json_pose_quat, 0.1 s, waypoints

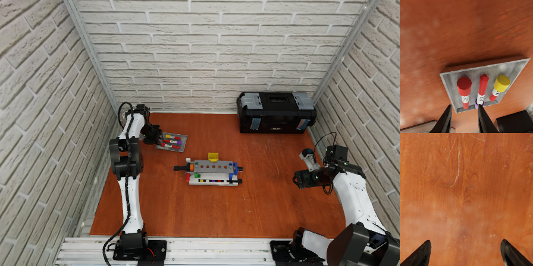R 246 -363 132, 36 6 -93, 16 -99 0, 80. L 495 286 53, 12 -37 -92, 96 -18 20, 30. Camera -118 80 895, 62 0 -78, 0 -100 1
{"right": {"position": [0.246, -0.363, 0.132], "rotation": [0.016, -0.979, -0.080, -0.185], "gripper": 0.080}, "left": {"position": [0.495, 0.286, 0.053], "rotation": [0.187, 0.764, 0.613, -0.069], "gripper": 0.030}}

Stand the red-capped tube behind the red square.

{"right": {"rotation": [0.015, -0.979, -0.081, -0.185]}, "left": {"position": [0.497, 0.282, 0.031], "rotation": [0.188, 0.765, 0.613, -0.062]}}
